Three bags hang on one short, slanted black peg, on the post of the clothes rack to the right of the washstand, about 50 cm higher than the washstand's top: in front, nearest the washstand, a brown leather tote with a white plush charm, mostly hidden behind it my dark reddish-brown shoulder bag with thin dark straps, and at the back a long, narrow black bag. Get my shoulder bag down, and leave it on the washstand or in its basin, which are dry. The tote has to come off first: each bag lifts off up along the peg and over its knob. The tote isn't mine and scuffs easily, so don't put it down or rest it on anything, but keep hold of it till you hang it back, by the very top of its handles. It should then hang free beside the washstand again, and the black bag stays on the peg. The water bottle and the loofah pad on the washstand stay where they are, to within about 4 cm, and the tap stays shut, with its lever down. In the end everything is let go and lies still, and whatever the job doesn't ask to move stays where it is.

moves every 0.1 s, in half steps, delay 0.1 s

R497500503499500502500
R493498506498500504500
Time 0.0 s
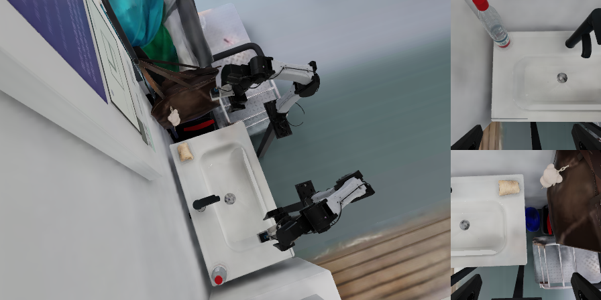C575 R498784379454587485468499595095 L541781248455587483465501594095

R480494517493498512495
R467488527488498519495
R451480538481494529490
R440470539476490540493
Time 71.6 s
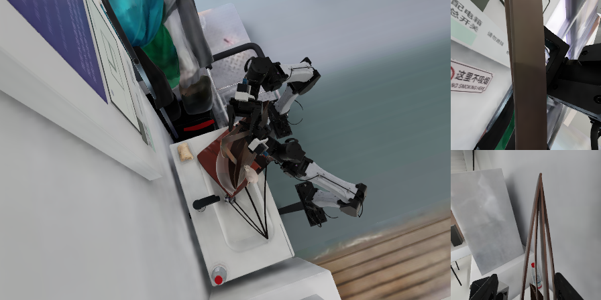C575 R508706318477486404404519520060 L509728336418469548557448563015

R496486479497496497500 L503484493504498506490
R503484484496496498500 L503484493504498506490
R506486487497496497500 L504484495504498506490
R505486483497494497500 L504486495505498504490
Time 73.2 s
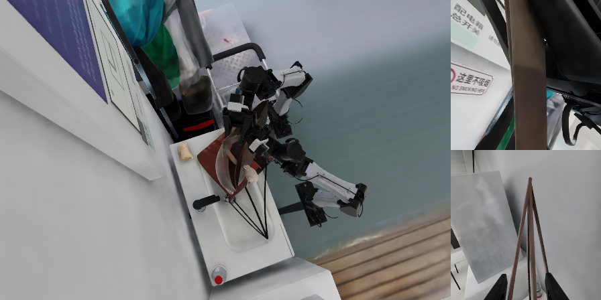C575 R504703310477483404404518519033 L509727335418467546557447563015

R507504494501494492476 L506492501
R507504494501494494477 L506492501
R509504495501494494477 L506492501
R506504496501494494478 L506492502
R507504494501494494490 L506492502
R507504494501494494490 L506492502
R507504494501494494490 L506492501
R506504496501494494490 L506492502
R506504496501494494490 L506492501
R506504496501494494490 L506492501
R506504496501494494490 L506492502
R506504496501494494490 L506492502
R507504494501494494490 L506492501
R507504494501494494490 L506492501
R506504496501494494490 L506492502
R506504496501494494490 L506492502
R506504496501494494490 L506492501
R512496498499494497490 L500504504497502501540
R514488502496496500490 L494518508495502496540
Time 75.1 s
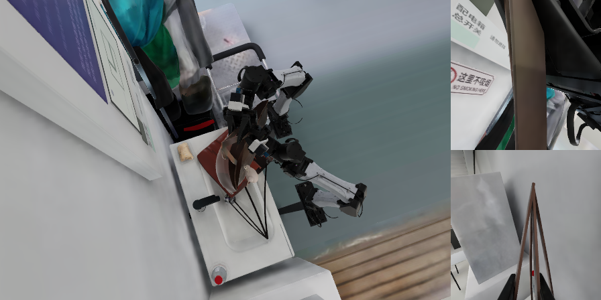C575 R504703310478483404404519519023 L509727335418466546557447563020

R520472509491496505490 L481550514489502485533
R529448519486500513490 L460610527480502465505
R524448521486500513490 L460614528478502465500
R520448524485500515490 L460614528478502465500
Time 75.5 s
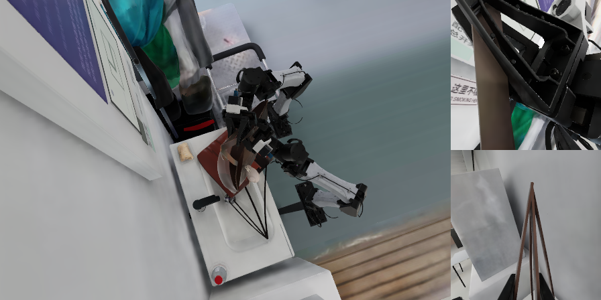C575 R504705309478486403404522518023 L511721334420460544560448561058

R504450536487500514490 L460614528478502465500
R488450547487500514490 L460614528478502465500
R470452561487500516490 L458614528478502465500
R459450570488502519490 L460612527478502465500
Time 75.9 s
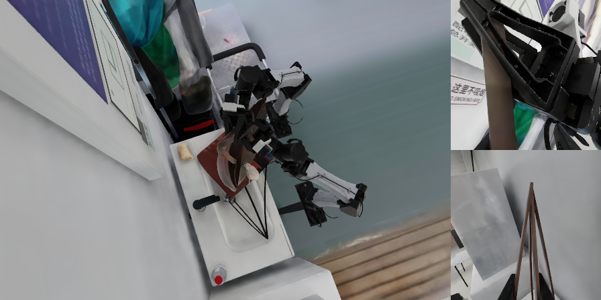C575 R500706312478486403405524518023 L511721334420460544560448561058

R480444557489500521490 L460610527478502465500
R493440562490504524490 L463606526479502467500
R500438572490510524490 L466604524481502468500
R511436572490510524490 L465604522481502468500
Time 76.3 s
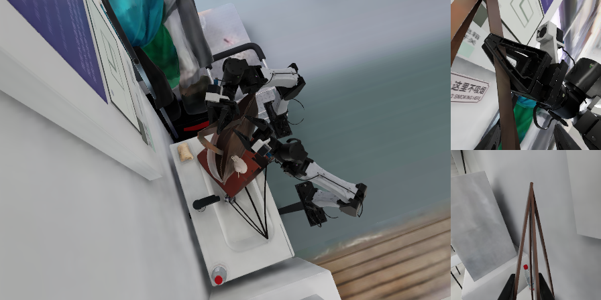C575 R488708320474487404406525523023 L510722335420461545559448561058

R513434582490516524490 L463604521481500468500
R518434586492520525490 L463604521482500466500
R520434591493524525490 L461606520480500465500
R522436596495528526490 L461606520480500465500
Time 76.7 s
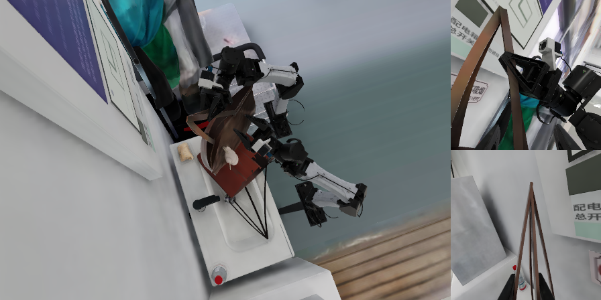C575 R480707331464487408409525533023 L511722335420461546560448561058

R529436595496528524490 L463606521480500465500
R532438592498528525490 L461606520480500465500
R527442590499528523490 L461606520480500465500
R521448587501526522490 L461606520480500465500
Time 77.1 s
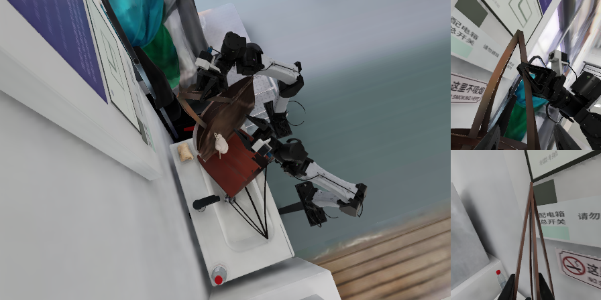C575 R475706347449486415415523547023 L511722335420461546560449561058

R517452583501526522490 L461606520480500465500
R514452580503524523490 L461606520482498466500
R509452576505520524490 L462604518482498466500
R505452574505520524490 L462602518482498466500
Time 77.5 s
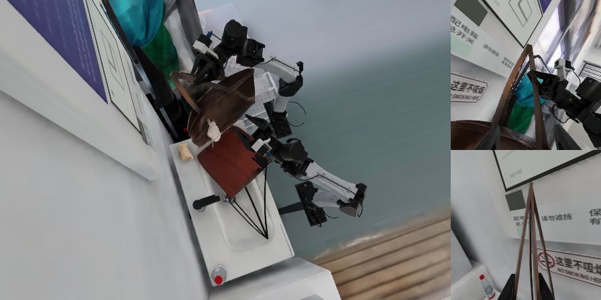C575 R470706362437487424423522560023 L511723335420461546560448561058

R512452549505512524490 L464600517481498468500
R508454547505512524490 L464600517481498468500
R507452551505512524490 L464600517481498468500
R501448564506514527490 L462600517481498468500
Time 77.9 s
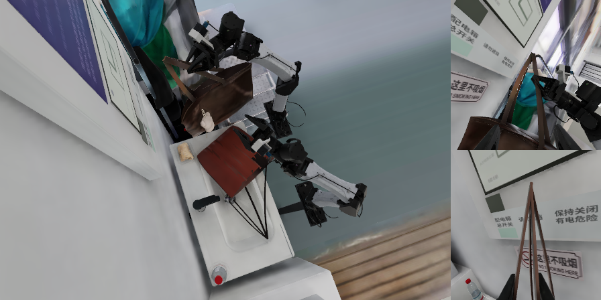C575 R464708373430488430429523567023 L511723335420462546560448561058

R510442548506512527490 L462600517481498468500
R509446545508512527490 L467590516483498469500
R508448547508512527490 L470578513485498474500
R502452557509514525490 L473576512487498475500
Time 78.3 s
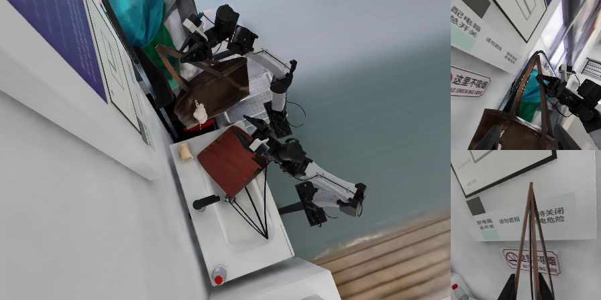C575 R458709384425489435435523572023 L510726336419465547558448562058

R507448544509510525490 L473574512487498475500
R505460539509510525490 L473574512487498475500
R505472535511508526490 L473572512487498475500
R503480538511510524490 L473572512487498475500
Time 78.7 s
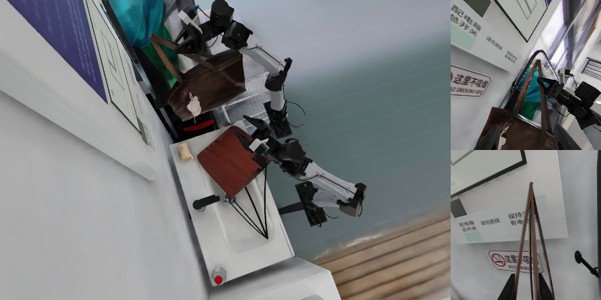C575 R452712394421489440439523576023 L509726336419465547558448562058

R500498537509510524490 L473572512487498475500
R498508536511510524490 L473572512487498475500
R499512528513508525490 L473572512487498475500
R513496514512508527490 L476568511488498477500
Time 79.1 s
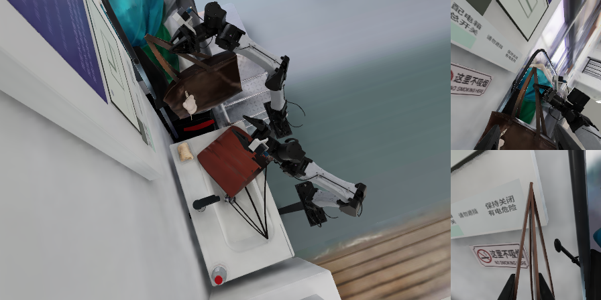C575 R445724401418492443443525578023 L509728336418467547557447563058

R524476504514506532490 L479556508491500481500
R531464498516506535490 L487538505493500486500
R543438492516506535490 L493522501495500491500
R549424488516506535490 L496516498497498492500
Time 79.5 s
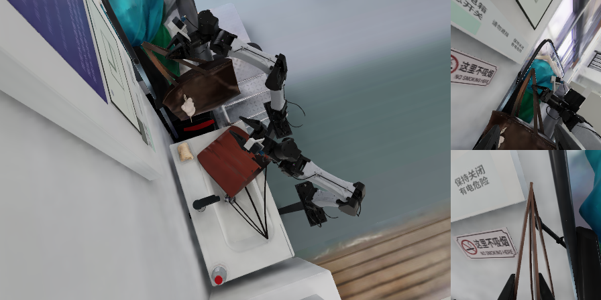C575 R439739405417494444445527579023 L507733337416474548554446565058

R550418484514506534490 L494516498496498494500
R550424484512504533490 L494516498496498494500
R545428487511504531490 L496514498496500494500
R544430488512504529490 L496514498498500495500
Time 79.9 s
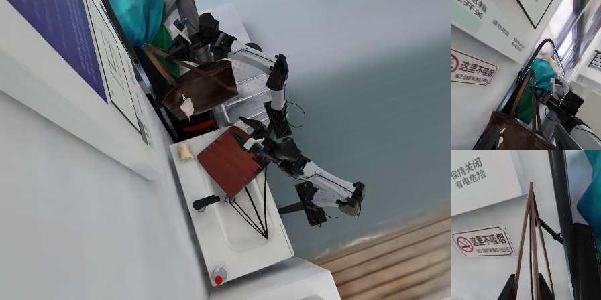C575 R439741405417493445446525580023 L507734337416474548554446565058

R542426488510504528490 L496514498498500495500
R542426488510504528490 L496514498498498495500
R544422488510504528490 L496512498498498495500
R544420488511504526490 L496512498498498495500
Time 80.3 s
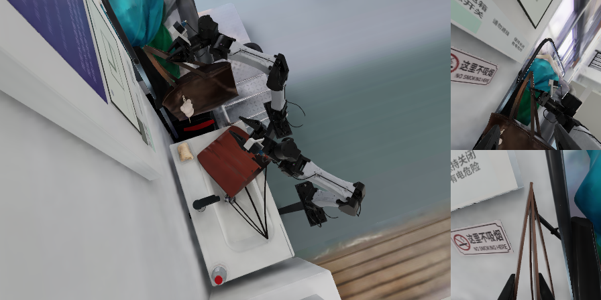C575 R439744405416494446446526580023 L507734337416474548554446565058

R544418488511504526490 L496512498498500495500
R545416487511504526490 L496512498498500495500
R545416487509504525490 L496512498498500495500
R545416487509502525490 L496512498498498495500
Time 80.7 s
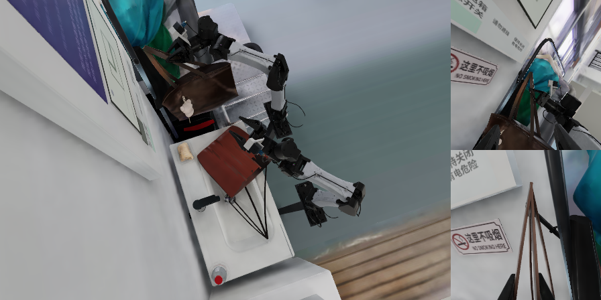C575 R438745406416494446446525580023 L507734337416474548554446565058

R545416487509502525490 L496512498498498495500
R545416487509502525490 L496512498498498495500
R546416485509502525490 L496512498498500495500
R545416487509502525490 L496512498498500495500
R545416487509502525490 L496512498498500495500
R546414485509502525490 L496512498498500495500
R545414487509502525490 L496512498498498495500
R545414487509502525490 L496512498498498495500
R545414487509502525490 L496512498
R546414485509502525490 L496510498
R546414485509502525490 L498510499
R543418486509502525490 L498508499
R537428490508502523490 L498506499
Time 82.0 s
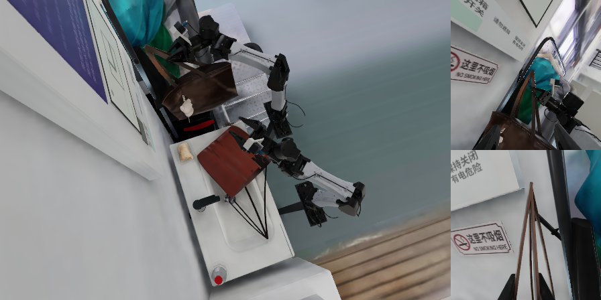C575 R440743405416493446446524581022 L507735338416475548553446565058

R533434490507502520490 L498506499
R532438492507502520490 L498506499
R532438492507502520490 L498506499
R532438492507502520490 L498504499
R532438492507502520490 L498504499
R532440492507502520490 L498504499
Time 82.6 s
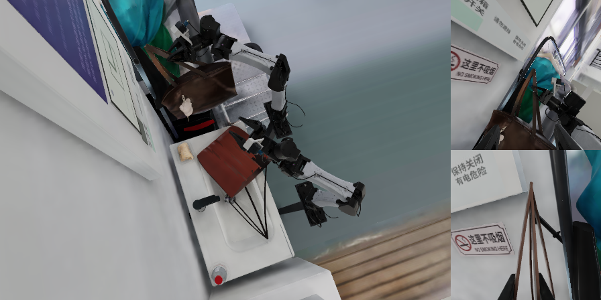C575 R440742405416492446446523581022 L506735338416476548553446565058

R530444491506502518490
R523456492504502515490
R512472497502502510490
R504484500502502505490
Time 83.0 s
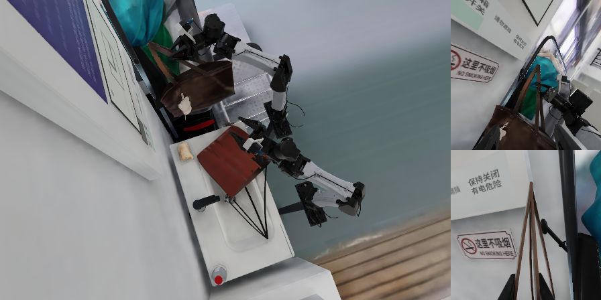C575 R443736403417488446444518581022 L506735338416477548553446565058

R504488502
R504488502502502505490
R504488502502502505490
R504488502502502505490
R504488502504502506490
R504488502504502506490
R502488501504502506490
R504488502504502506490
R504488502504502506490
R502488501504502506490
R499490497502502505490
R495494496502502505490
R481504488502504505490
R467516480501506507490
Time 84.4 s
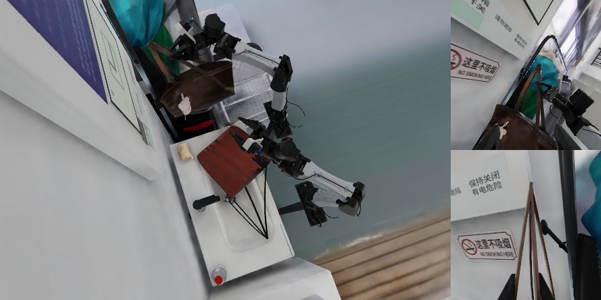C575 R443736404417488446445519581022 L506736338416477548552446566058

R451530472499506506490
R440538472500506504490
R435538485502508505490
R432540497502510505490
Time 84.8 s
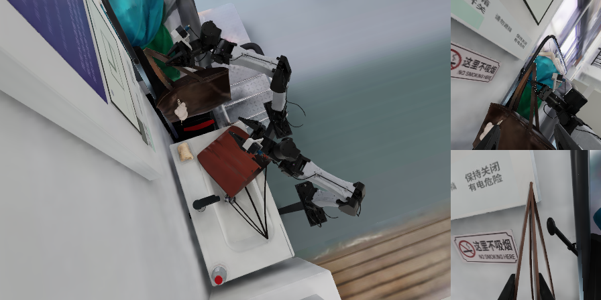C575 R439739398417486446445519581022 L506736338416477548552446566058

R435542505502510505490
R442538508504510506490
R451540512506508507490
R457542514506508507490
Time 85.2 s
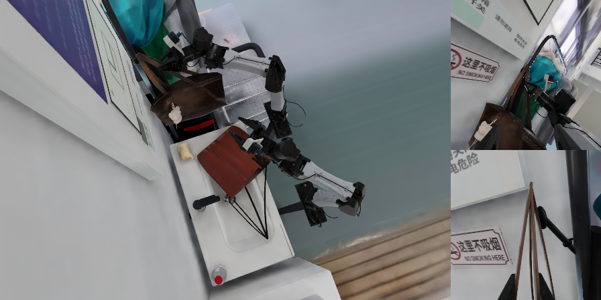C575 R431745397415487449448520583022 L506736338416477548552446566058

R462550517504506506490
R464560519502506505490
R465566522
R467566527502504501490
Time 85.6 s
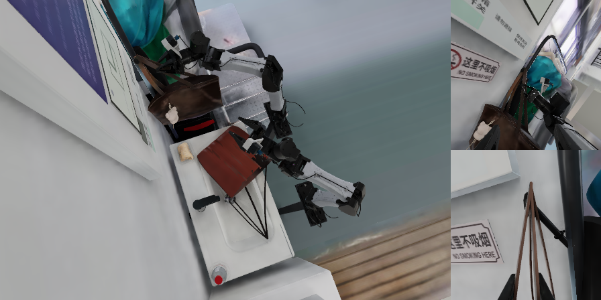C575 R428751399414486451449519584022 L506736338416477548552446566058

R467558525
R470560524501506498490
R478554521
R485544515
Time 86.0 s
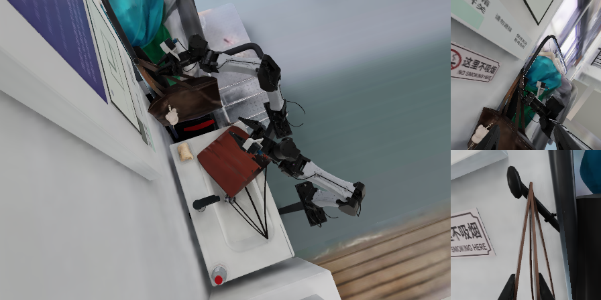C575 R426758400414488451450521584022 L506736338416477548552446566058

R486530513502504505490
R486526512502504505490
R488526512502504505490
R489530511
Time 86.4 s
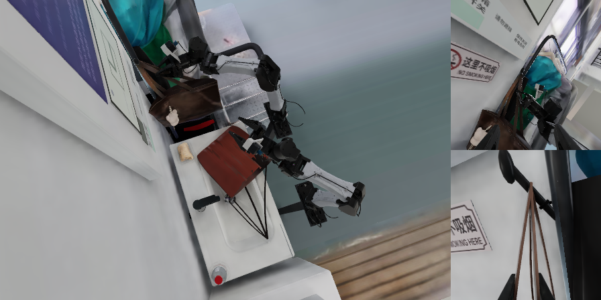C575 R425762401413488452450521584022 L506736338416477548552446566058

R489534511
R489528511
R490526509
R489526506
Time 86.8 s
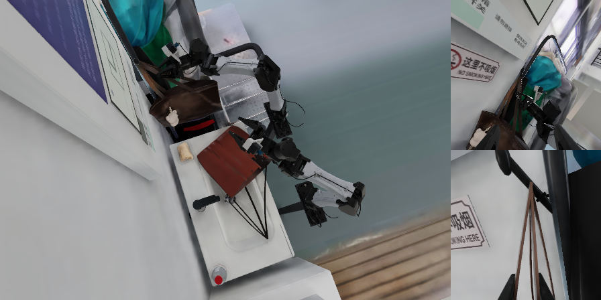C575 R425764401413487453451521585022 L506736338416477548552446566058

R489524506
R489522506
R489520506
R488520503
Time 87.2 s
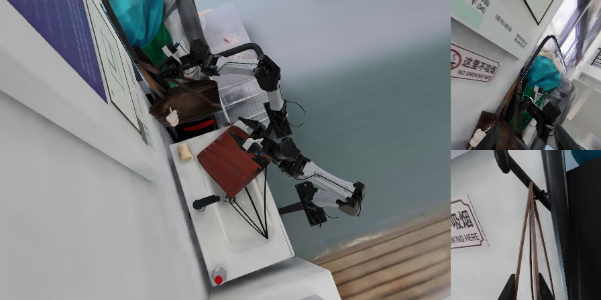C575 R426765402413487453451521585022 L506736338416477548552446566058

R488520503
R488520503
R489520506
R489520506
R489518504
R490514502
R490514502
R492512503
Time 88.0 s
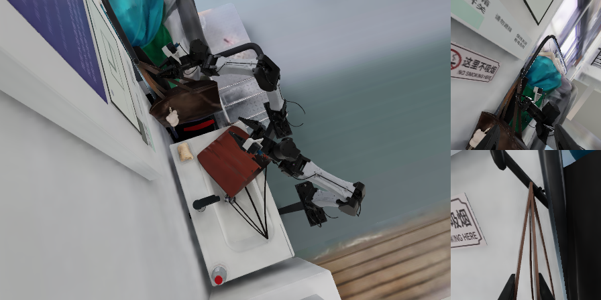C575 R425766402413487453451521585022 L506736338416477548552446566058

R494508504
R494506504
R495506502
R495506502
R495506502
R495506502
R495506502
R495506502
R495504502
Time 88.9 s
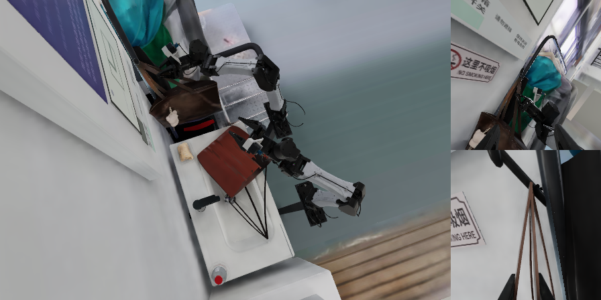C575 R425767402413487453451522585022 L506736338416477548552446566058

R495504502
R497504503
R497504503
R494514504503500499530 L504500495
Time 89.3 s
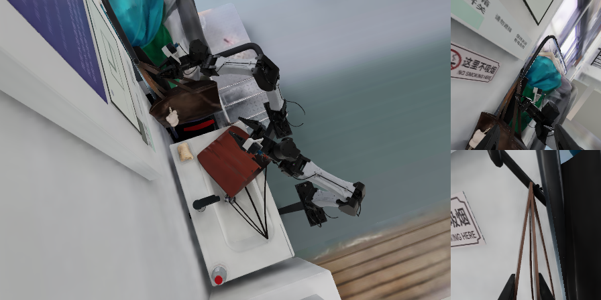C575 R425767402413487453451522584022 L506736338416477548552446566058

R492522503502500496530 L508502492
R489536504501500492525 L522504475
R483562504494500478500 L535506458
R484572506492500473500 L551510437
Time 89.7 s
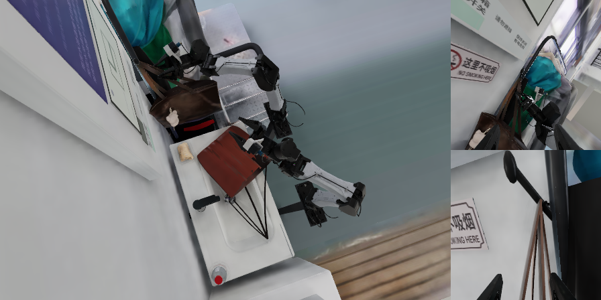C575 R426763402414481452450514585051 L507735336415476548552446566058

R486574507491500470500 L560514430
R488572508491500470500 L550522450497504497500
R502574512491498470500 L545532456496506494500
R513576516491498470500 L543542455495508491500
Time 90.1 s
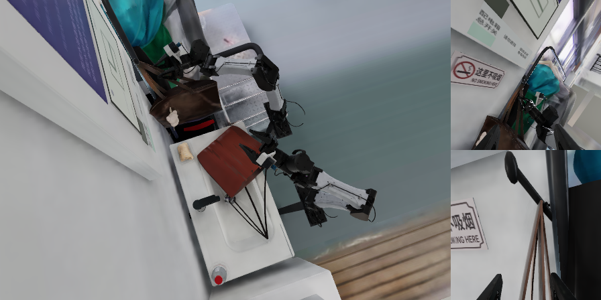C575 R425763402414481452450513586051 L516732324415472545553446566058

R516574518489498469500 L534548462494508489500
R536562522490496472500 L541540459496508489500
R555544519492494477500 L549536458495508491500
R555534513491494481500 L539542465496508489500
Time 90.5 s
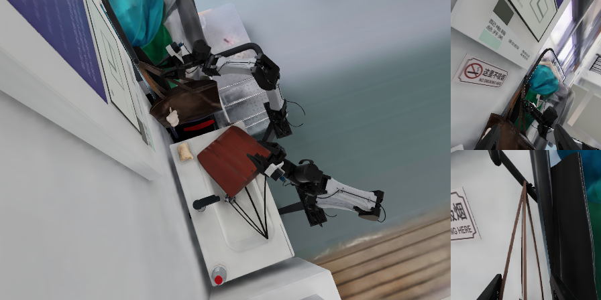C575 R428769407412484455453516587051 L522733315415472545553446566058

R561528515493492482500 L534540471496508489500
R558532512491492481500 L525540482496510489500
R558540512488490477500 L518546484497508488500
R544542508488492477500 L513544490497508488500
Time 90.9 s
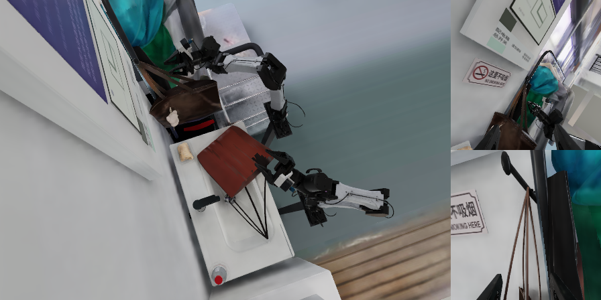C575 R437768411412483455453513587051 L529733307415472545553447566058

R537540505488492477500 L509538499498508488500
R532540501486492477500 L503534503498508490500
R530540500486492477500 L500536504498506490500
R527540503486492477500 L499534502498504490500
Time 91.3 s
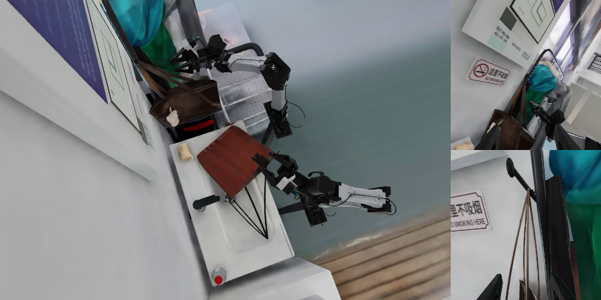C575 R442769414413483454452512587051 L531734306416472546554447565058

R523540501486492477500 L499534502498504490500
R522542501484492476500 L498532499499504491500
R519540497485492474500 L498530499499504491500
R519540497485492474500 L499530502499502493500
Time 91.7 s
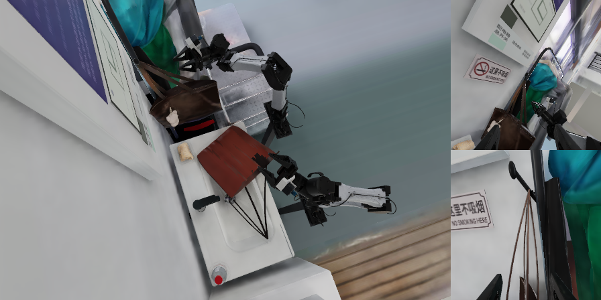C575 R445769416413482454452512587051 L531735306416473547554446565058

R519538497484494476500 L498528504499502493500
R514540497484494476500 L498528504499502493500
R509542495483494473500 L497528501499502493500
R504542495483494473500 L497528503499502493500
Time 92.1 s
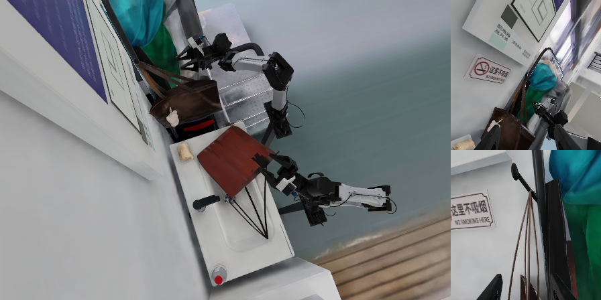C575 R447769416413482453451511587051 L531735305416473547554446565058

R504542495483494473500 L497528503499502493500
R504542495483494473500 L497528503499502493500
R504540495483494473500 L497528503499502493500
R504540495483496473500 L497528503499502493500
R503540497483496473500 L497528503499502493500
R503542497483496473500 L498524504499502493500
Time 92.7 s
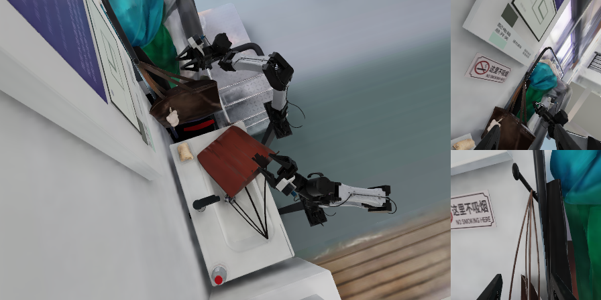C575 R447768416414482453451511586051 L531736306416474547553446565058

R503542497483496473500 L499514502
R503542497483496473500 L502506501
R503542497483496473500
R503542497483496473500
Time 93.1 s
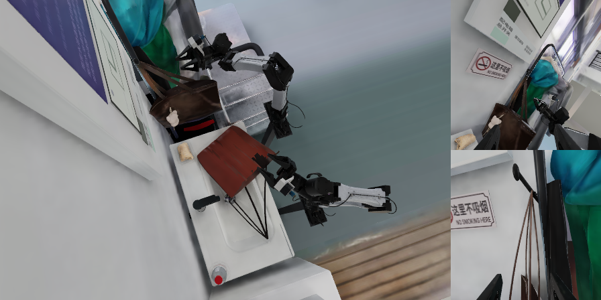C575 R447768416414482453451511586051 L531738306416476548552445565058

R503542497483496473500
R501542498484496476500
R498538499486496477500
R495536502487498479500
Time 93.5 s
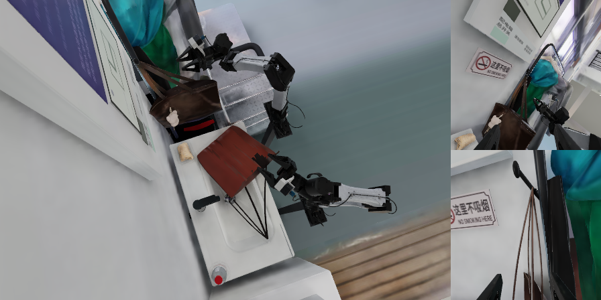C575 R448769415414484452450514586051 L531738306416476548552445565058

R495532502488498482500
R495528502490498483500
R495528502489498485500
R495528502489500485500
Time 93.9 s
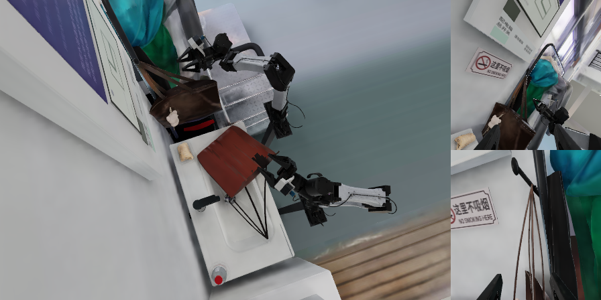C575 R448770415414485452450516585051 L531738306416476548552445565058

R495526502491500485500
R495526502491500485500
R495526502491500485500
R495526502491500485500
R495526502491500485500
R495526502491500485500
R494526504491500485500
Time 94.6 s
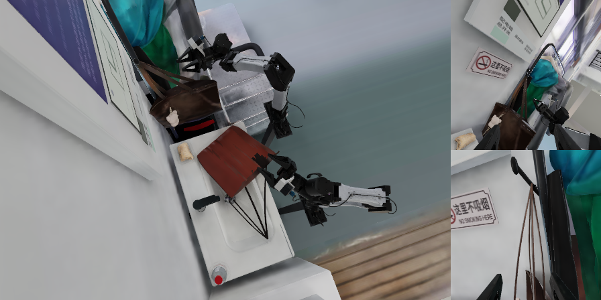C575 R448771415414485452450517585051 L531738306416477548552445565058

R497524503493500486500
R497518503494500489500
R497516501495500491500
R497512501496500494500
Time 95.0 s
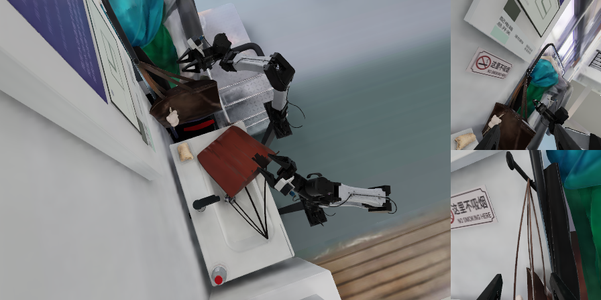C575 R448772415413487452450520585051 L531738306416477548552445565058

R497512501496500494500
R497510501496500494500
R497510501496500494500
R497510501496500494500
R497510501496500494500
R497510501496500494500
R497510501
R499508502
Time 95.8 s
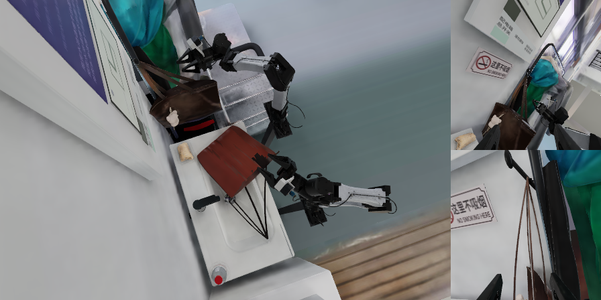C575 R448773415413488452451522584051 L531738306416477548552445565058

R500506500
R500504500
hold
hold
